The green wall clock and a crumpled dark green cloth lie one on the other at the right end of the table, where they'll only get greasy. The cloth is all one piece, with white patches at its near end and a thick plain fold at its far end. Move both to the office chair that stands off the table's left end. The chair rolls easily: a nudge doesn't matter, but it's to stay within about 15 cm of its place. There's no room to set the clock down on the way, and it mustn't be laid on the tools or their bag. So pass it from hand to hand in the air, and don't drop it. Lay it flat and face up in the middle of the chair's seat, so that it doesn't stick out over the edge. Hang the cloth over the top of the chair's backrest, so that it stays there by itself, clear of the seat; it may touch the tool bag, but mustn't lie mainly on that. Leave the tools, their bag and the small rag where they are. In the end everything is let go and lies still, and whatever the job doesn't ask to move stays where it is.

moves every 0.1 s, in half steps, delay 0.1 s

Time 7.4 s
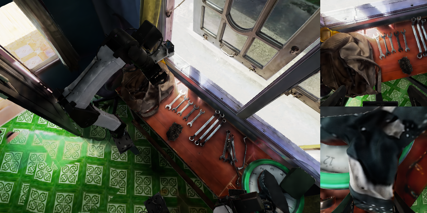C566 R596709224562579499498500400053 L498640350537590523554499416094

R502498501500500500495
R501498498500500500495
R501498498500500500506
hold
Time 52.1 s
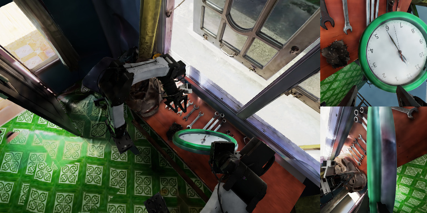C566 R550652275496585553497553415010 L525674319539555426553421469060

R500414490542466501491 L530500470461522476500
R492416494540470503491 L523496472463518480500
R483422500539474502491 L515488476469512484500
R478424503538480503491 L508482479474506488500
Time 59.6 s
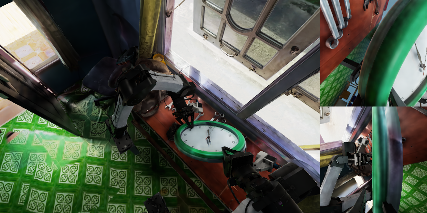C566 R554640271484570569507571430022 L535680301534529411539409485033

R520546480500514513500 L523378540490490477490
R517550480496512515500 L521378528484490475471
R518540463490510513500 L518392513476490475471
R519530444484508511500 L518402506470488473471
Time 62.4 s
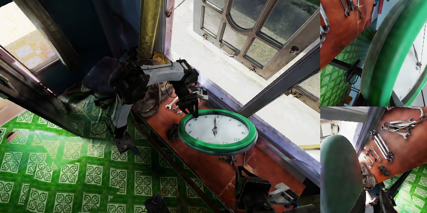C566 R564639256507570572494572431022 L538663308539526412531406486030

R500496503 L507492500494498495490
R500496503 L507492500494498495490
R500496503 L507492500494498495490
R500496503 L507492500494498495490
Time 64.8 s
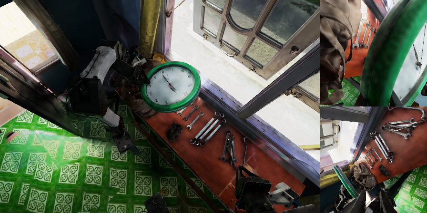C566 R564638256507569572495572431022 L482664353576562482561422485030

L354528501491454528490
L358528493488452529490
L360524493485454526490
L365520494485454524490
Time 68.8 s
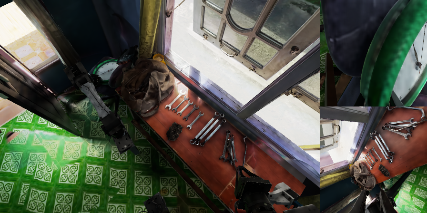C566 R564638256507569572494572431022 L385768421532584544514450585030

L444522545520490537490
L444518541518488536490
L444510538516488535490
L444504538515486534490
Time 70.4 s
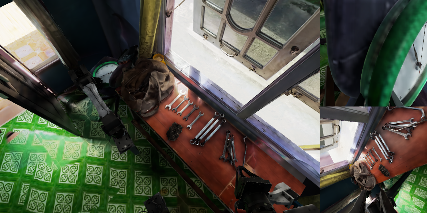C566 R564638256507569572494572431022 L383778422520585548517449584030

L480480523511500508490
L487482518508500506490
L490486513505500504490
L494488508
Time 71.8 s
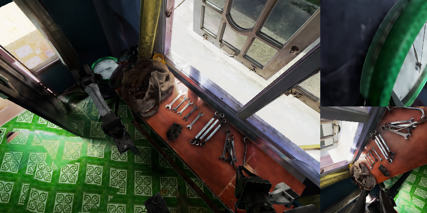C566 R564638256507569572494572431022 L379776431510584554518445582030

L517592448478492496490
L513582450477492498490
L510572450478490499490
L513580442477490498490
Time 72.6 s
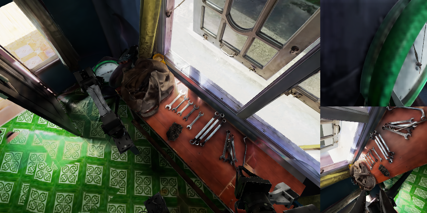C566 R564638256507569572494572431022 L380784430509586551517449584030

L516582435474490495490
L519582434474490495490
L520582433474490495490
L520582433474490495490
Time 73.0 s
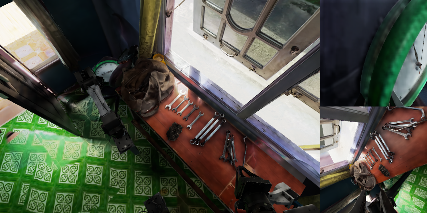C566 R564638256507569572494572431022 L380784430509586551517449584030

L520580433474490495490
L520578433474490495490
L524574431473492492490
L524574428472492491490
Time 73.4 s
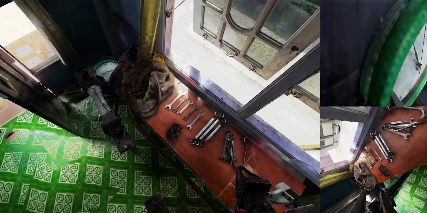C566 R564638256507569572494572431022 L380785431508585552518448583030

L525574426472492491490
L525572426472492491490
L525572424472492491490
L525572424473492490490
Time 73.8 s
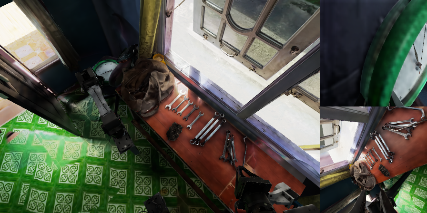C566 R564638256507569572494572431022 L380785432507585552518448583030

L525572424473492490523
L525572424473492490523
L525572424472492491521
L524586408465494494500
L525586406465496494500
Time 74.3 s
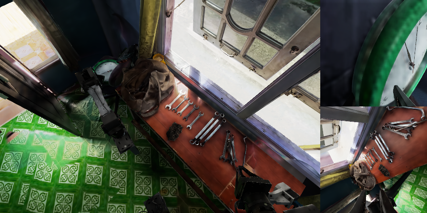C566 R564638256507569572494572431022 L380783434508583555516445582051

L525586406465496494500
L525572416468500496500
L525558426471504498500
L526536429474506498500
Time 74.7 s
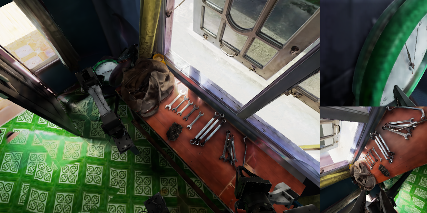C566 R564638256507569572494572431022 L380783434508583555515445582051

L526512435476508499500
L524488431474508498500
L521466436474508498500
L512430447480508500500
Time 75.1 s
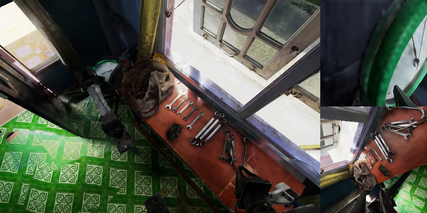C566 R564638256507569572494572431022 L382783429508585551515448584052

L499394462488508503500
L490370467492508504500
L485364466495506504500
L488370456496506502500
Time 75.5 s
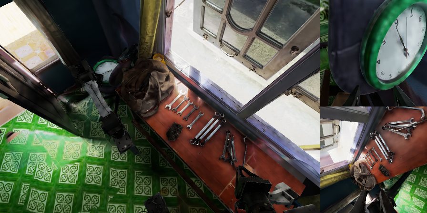C566 R564638256507569572494572431022 L383771426509587549515451586052

L495380444494506501500
L500384437494506498500
L501382438496506499500
L504392445496508499500
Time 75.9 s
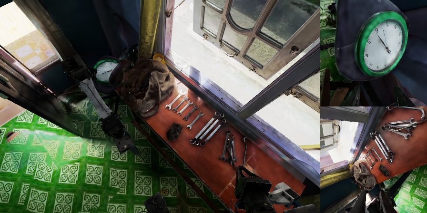C566 R564638256507569572494572431022 L378747423505585553515447584052

L508406449495508496500
L514436455494510495500
L520464453489510494500
L525488456488510493500
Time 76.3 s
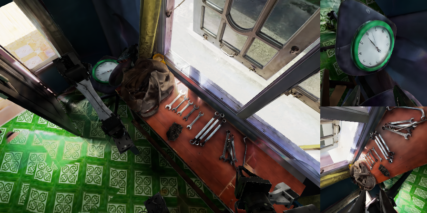C566 R564638256507569572494572431022 L374731421502583556516444581052

L527500458488510493500
L525502464489508494500
L522500467491508496500
L518498469491508496500
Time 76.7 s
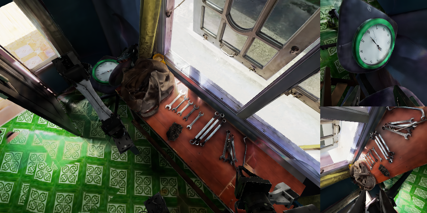C566 R564638256507569572494572431022 L375731420504583555516445582052

L518496469492508497500
L515496474492506497500
L510496483494504498500
L506500492
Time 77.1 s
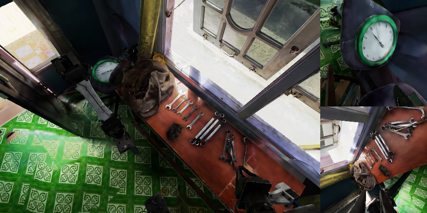C566 R564638256507569572494572431022 L377730417506585553517447583052

L505504496
L503504500
hold
hold
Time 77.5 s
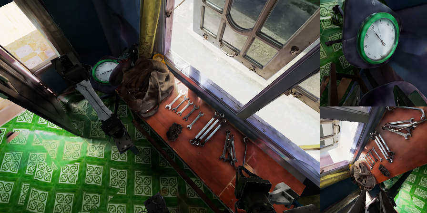C566 R564638256507569572494572431022 L378730416507585551518448584052

hold
hold
hold
hold
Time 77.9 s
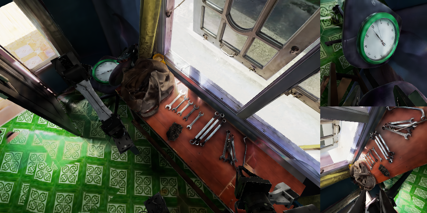C566 R564638256507569572494572431022 L378730416507586551518448584052

hold
hold
hold
hold
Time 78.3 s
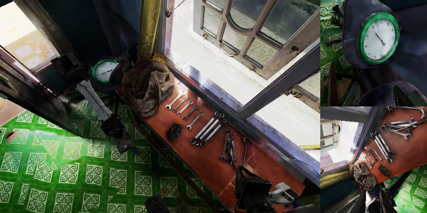C566 R564638256507569572494572431022 L378730416507585551518448584052

hold
hold
hold
hold
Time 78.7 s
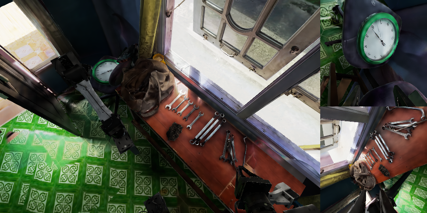C566 R564638256507569572494572431022 L378730416507585552518448584052

done
